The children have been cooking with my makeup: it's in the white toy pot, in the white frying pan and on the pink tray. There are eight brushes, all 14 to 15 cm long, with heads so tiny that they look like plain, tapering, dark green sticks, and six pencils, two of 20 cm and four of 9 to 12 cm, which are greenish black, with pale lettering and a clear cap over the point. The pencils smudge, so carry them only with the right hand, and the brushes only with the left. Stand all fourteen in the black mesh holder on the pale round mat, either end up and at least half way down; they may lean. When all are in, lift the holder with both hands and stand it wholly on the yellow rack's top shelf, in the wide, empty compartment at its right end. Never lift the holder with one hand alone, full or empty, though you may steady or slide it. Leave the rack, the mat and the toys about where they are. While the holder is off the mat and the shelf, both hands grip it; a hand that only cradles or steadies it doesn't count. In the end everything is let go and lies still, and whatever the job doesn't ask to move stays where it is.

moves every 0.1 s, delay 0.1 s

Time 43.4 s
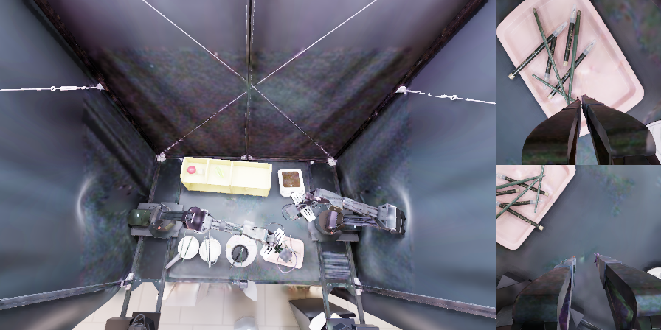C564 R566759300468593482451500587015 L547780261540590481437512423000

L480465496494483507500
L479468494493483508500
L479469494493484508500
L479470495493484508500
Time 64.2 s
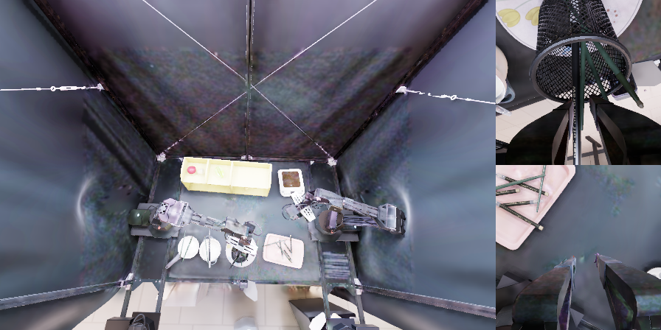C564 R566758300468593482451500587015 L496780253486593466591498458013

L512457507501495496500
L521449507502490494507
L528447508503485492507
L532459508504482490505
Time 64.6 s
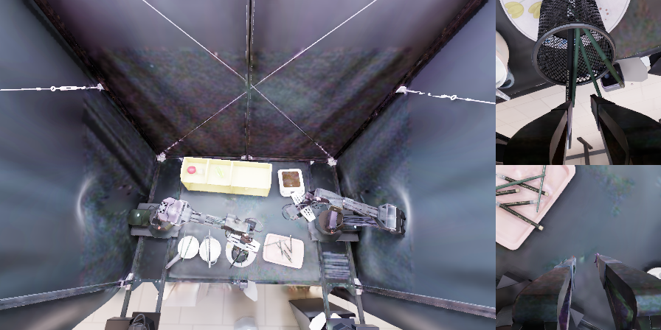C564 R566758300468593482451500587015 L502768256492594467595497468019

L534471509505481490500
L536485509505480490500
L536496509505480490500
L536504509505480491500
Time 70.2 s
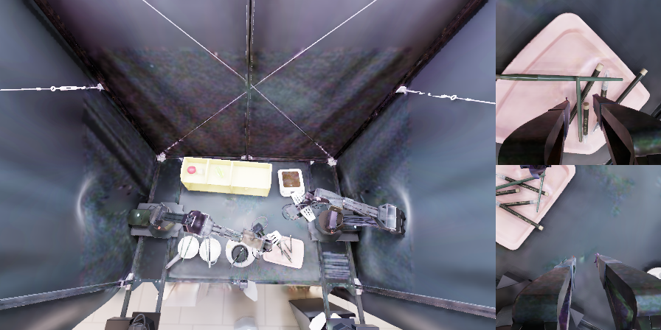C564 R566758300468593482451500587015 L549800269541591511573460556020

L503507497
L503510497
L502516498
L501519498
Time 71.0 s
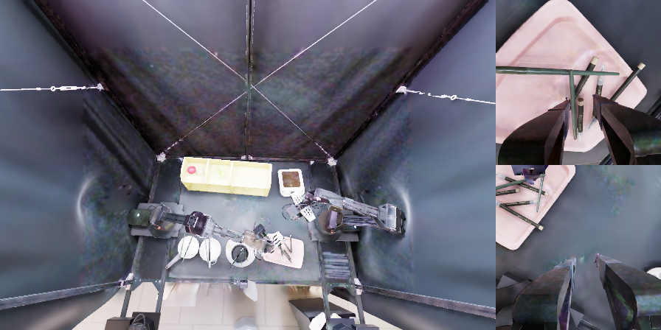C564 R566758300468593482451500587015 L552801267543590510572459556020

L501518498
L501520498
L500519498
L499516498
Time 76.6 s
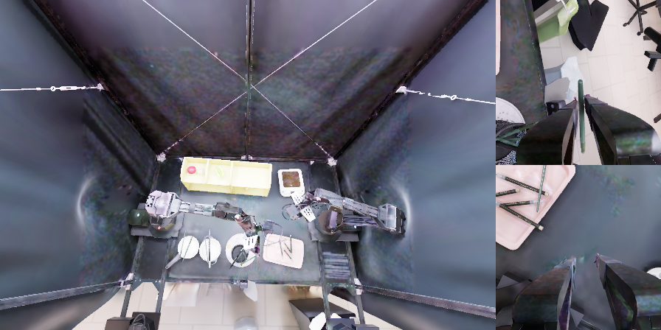C564 R566758300468593482451500587015 L520742252541564434485434427005

L492499497497520494496
L492499497497518494496
L496499499497512496496
L497498500497510496496
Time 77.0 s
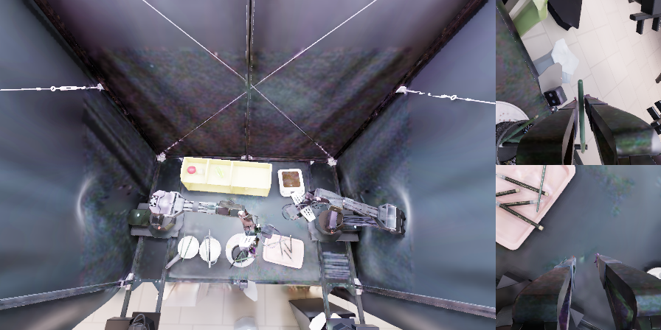C564 R566758300468593482451500587015 L516742250528560425462435434005

L497498500497511495496
L496498499497513494496
L497499499497512495496
L498498500497510496496
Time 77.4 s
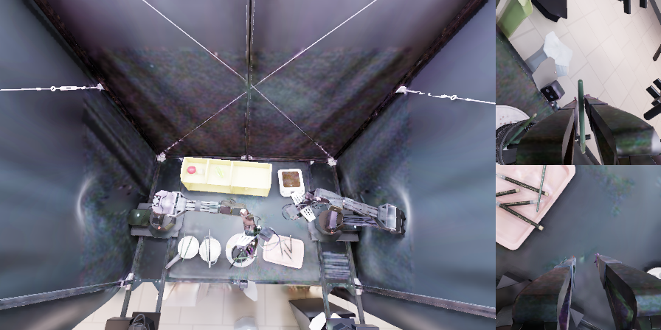C564 R566758300468593482451500587015 L513742249519558421448437442005

L500498500497506498496
L503498502498502499496
L504499502
L504499502
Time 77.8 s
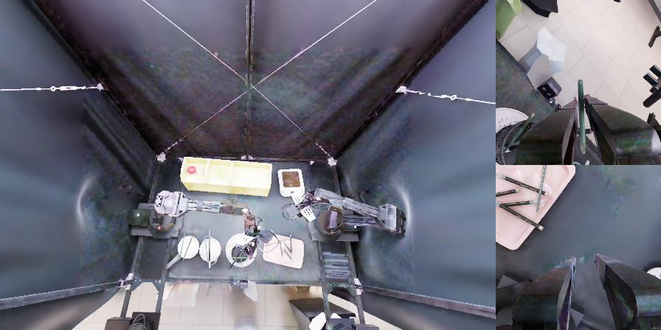C564 R566758300468593482451500587015 L512742249514557419442438447005

L504499502
L504499502
L504499502
L503499502
L502499501
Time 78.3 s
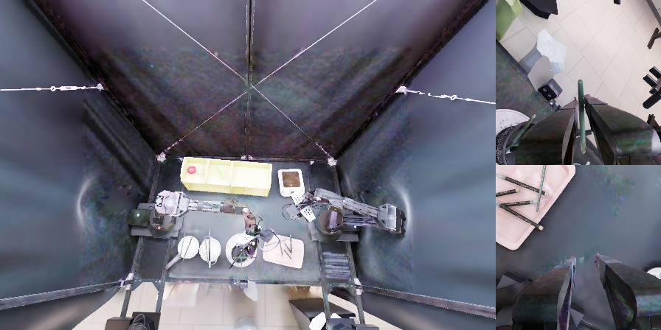C564 R566758300468593482451500587015 L512742249515556418442438447005

hold
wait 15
L498501499501501497496
L496502498503503493496
L492503496505506488496
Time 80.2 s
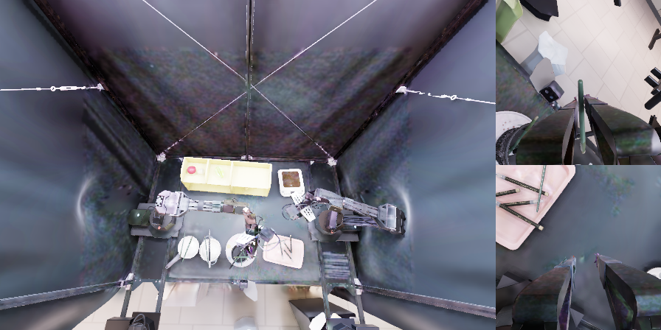C564 R566758300468593482451500587015 L513743250516556419439440447004

L488502493507508484496
L486502491507509482496
L485503489508509482496
L485505490508509482496
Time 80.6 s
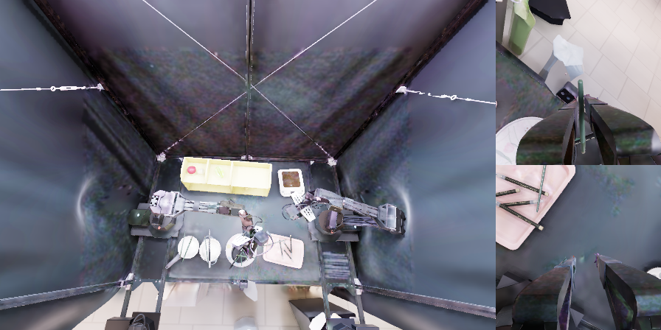C564 R566758300468593482451500587015 L511744249520558421425457449004

L485506491508509482496
L485510491508509482496
L485512492508508483496
L486523493506507486496
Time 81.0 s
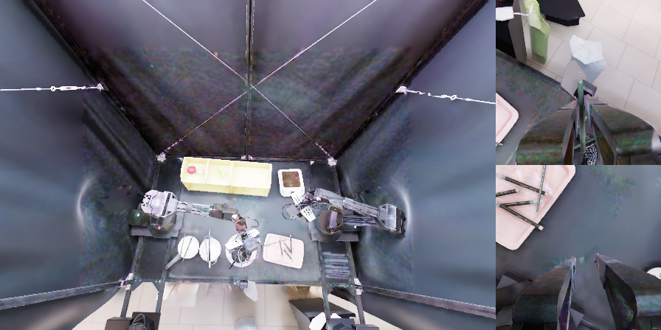C564 R566758300468593482451500587015 L508746247527560425413482455005

L487534495505506489496
L490528497503503494496
L491530500
L490533503
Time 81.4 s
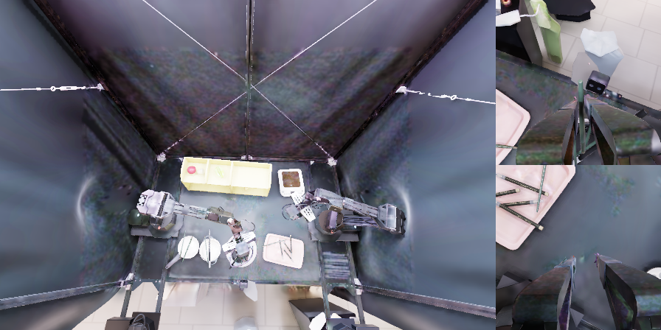C564 R566758300468593482451500587015 L506755246530561427409497459004

L490534504
L491533505
L492534506
L493531506
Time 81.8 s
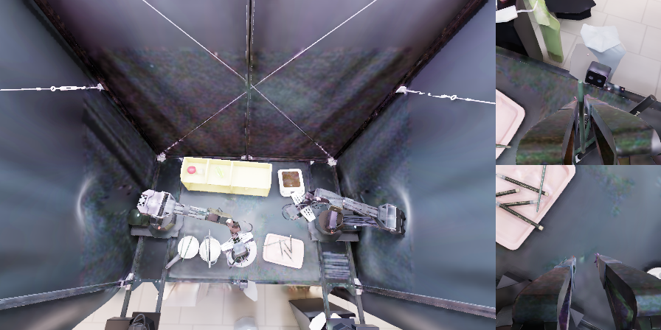C564 R566758300468593482451500587015 L504764247531560426408499460004

L493527505500500503496
L493524504500500503496
L493521503
L494519504500500503496
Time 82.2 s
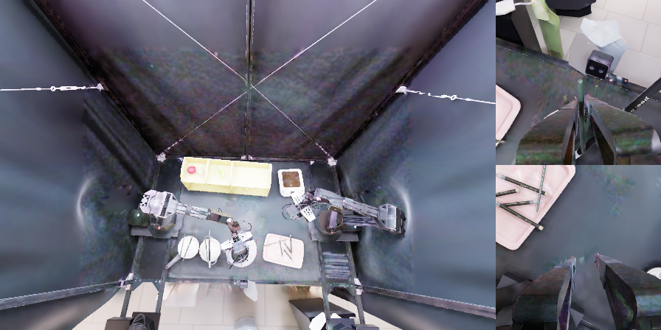C564 R566758300468593482451500587015 L503771248531560426408499461004

L494517503500500503496
L494516502500500503496
L493516502500500503496
L494516503500499503496
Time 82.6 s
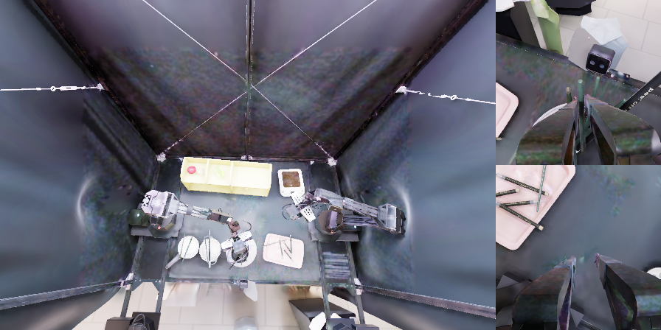C564 R566758300468593482451500587015 L503774249531560426408499461004

L493515502500499503496
L494512502500500503496
L494510500500500503496
L494509501500500503514
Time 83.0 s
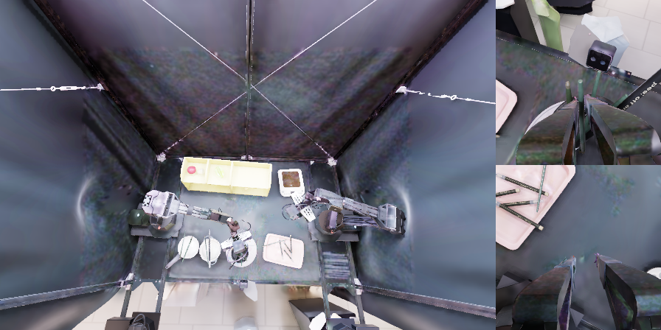C564 R566758300468593482451500587015 L503776250531560426408499460004

L494508500500500503509
L494508500500501503505
L494508500500500503500
L495507500
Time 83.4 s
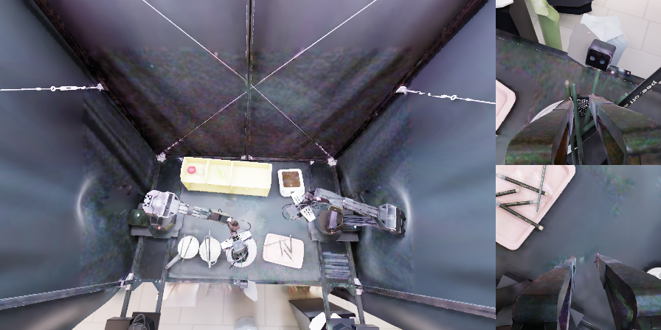C564 R566758300468593482451500587015 L502776250531560426408498460013

L497503500
L499502500
hold
hold
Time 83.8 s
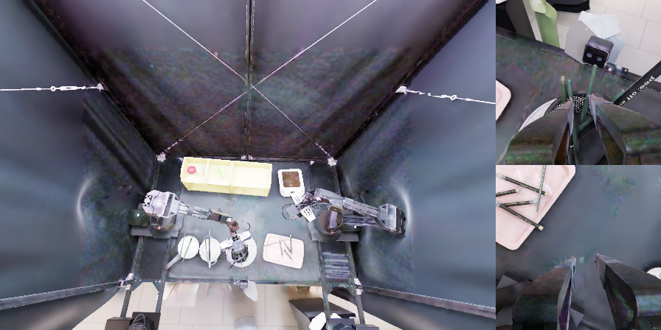C564 R566758300468593482451500587015 L501778250530560426408497460013

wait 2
L498494504
L497489508
L499479514501496501500
L504469516501493501500
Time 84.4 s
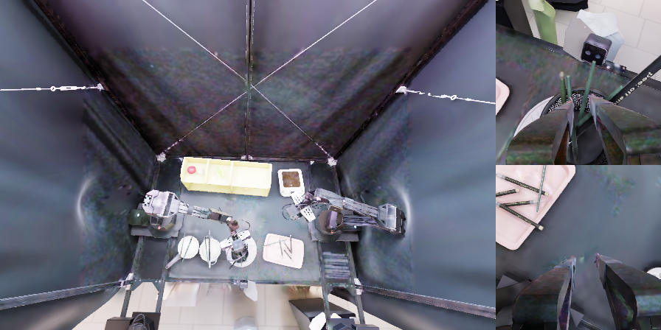C564 R566758300468593482451500587015 L501776252530561427409494458013

L513468514503487502507
L521469511504483502507
L527470508505481502505
L528470505505481502500
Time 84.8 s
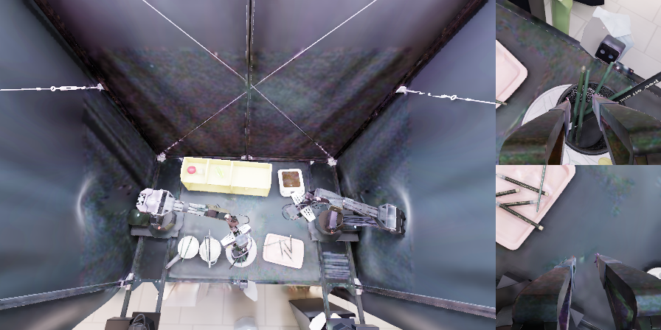C564 R566758300468593482451500587015 L504770257537566435419489443019

L528471504505481502500
L527470504506481501500
L528478505506481501500
L528485504506481501500
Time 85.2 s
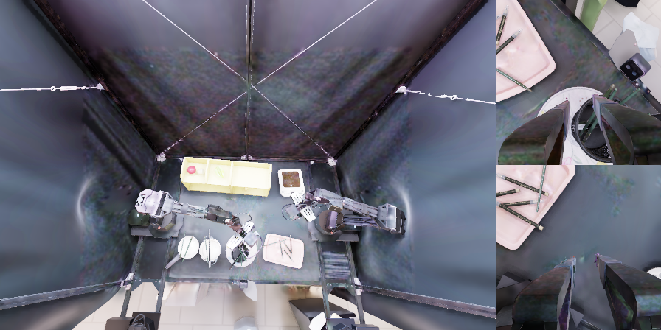C564 R566758300468593482451500587015 L513764260547572449438486423019

L528497505506482502500
L528503505506481503500
L529505506506481503500
L529505505506482502500
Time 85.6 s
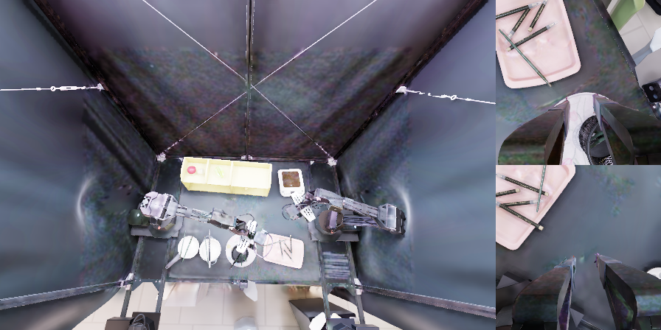C564 R566758300468593482451500587015 L522766263552580469465486407019

L529505505507482502500
L528504505507482503500
L528504505507481503500
L528504505506481503500
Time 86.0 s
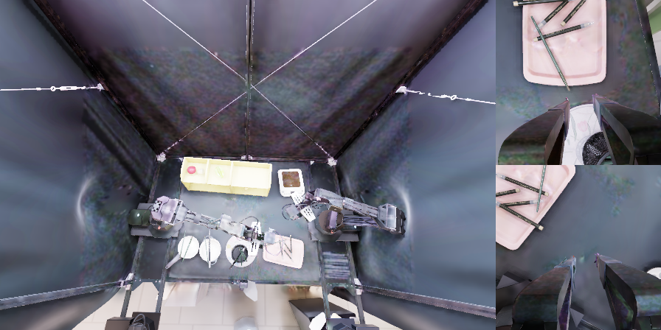C564 R566758300468593482451500587015 L530771266551585485488490401019

L528504505506482503500
L528503505506482503500
L522512503505486501500
L517521501504490500500
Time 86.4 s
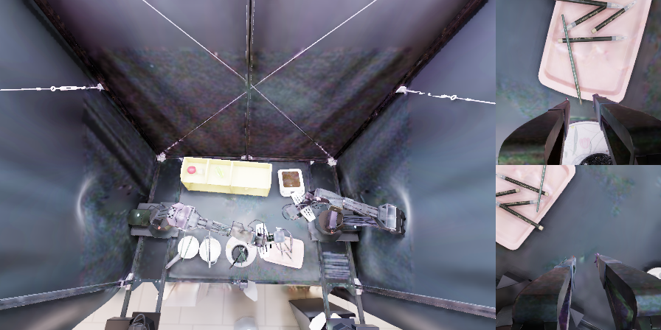C564 R566758300468593482451500587015 L538777268545589502514496401019

L513518499503494499500
L511519499502496498500
L510517498502498497500
L509516497501498497500
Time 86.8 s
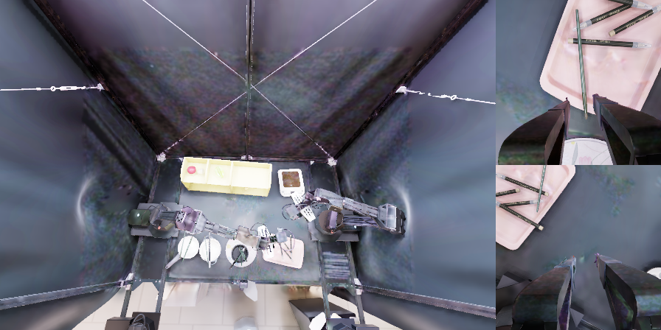C564 R566758300468593482451500587015 L541789270541591509523499403019

L508513496501499497500
L507509497501499497500
L506505497501500497500
L505503497502500497500
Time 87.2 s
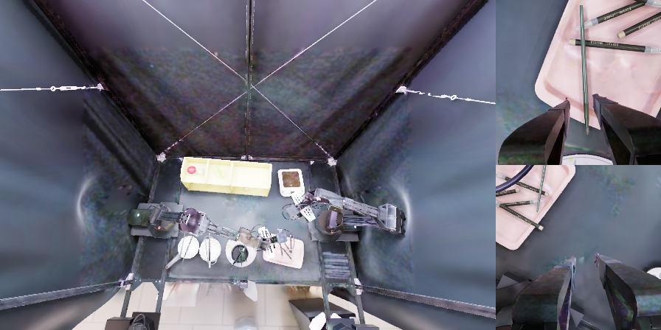C564 R566758300468593482451500587015 L542796270541591510526499403019

L505501497501501497500
L504501496501501498500
L504501497
L504500497
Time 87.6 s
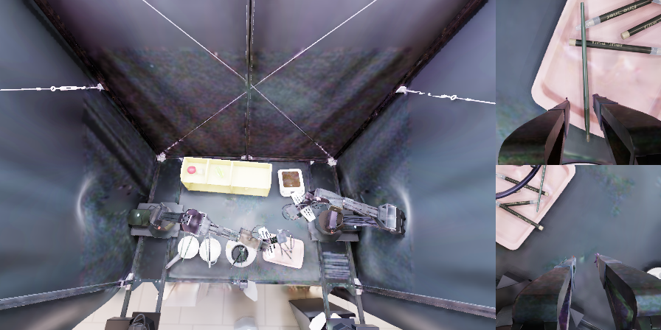C564 R566758300468593482451500587015 L542800270541591511527500404019

L505498497501500497500
L505496497501500497500
L505493497501501497500
L505490496501501497500
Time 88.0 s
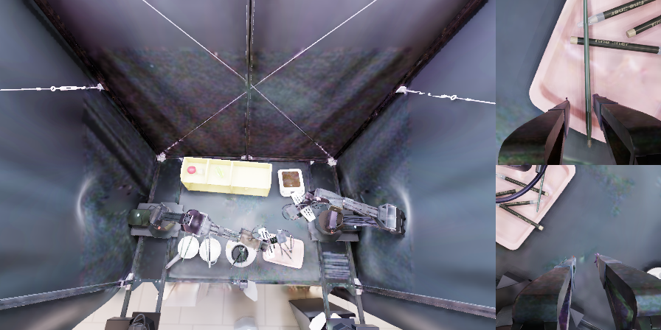C564 R566758300468593482451500587015 L542803270540591512528500404019

L505489496501501497500
L504489496501501497500
L505488496501501496500
L505489496500501497500
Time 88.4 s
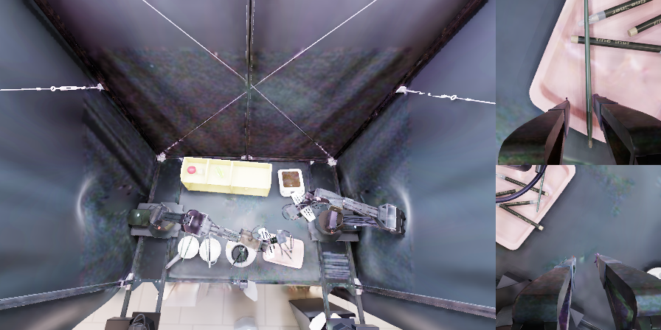C564 R566758300468593482451500587015 L542803270540591512528501404019

L504489498
L503491499
L502492500
L502493500
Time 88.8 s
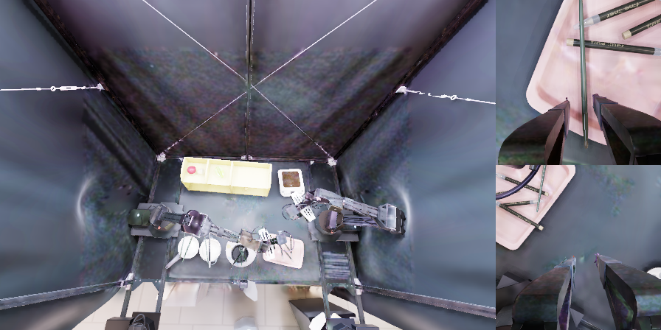C564 R566758300468593482451500587015 L543802269541590512527501404019

L502494500
L501497500
hold
hold
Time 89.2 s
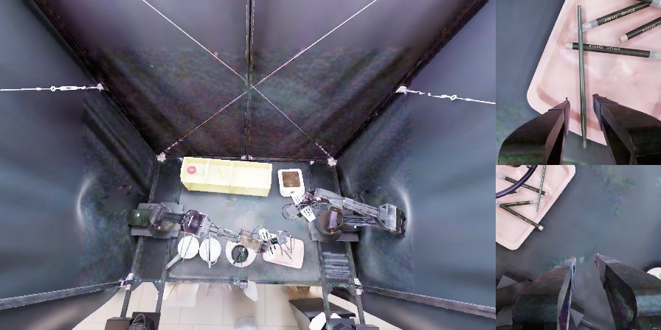C564 R566758300468593482451500587015 L544801269542590512527500404019

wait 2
L500504500
L500507501
L500507501
L499510500
L498514500
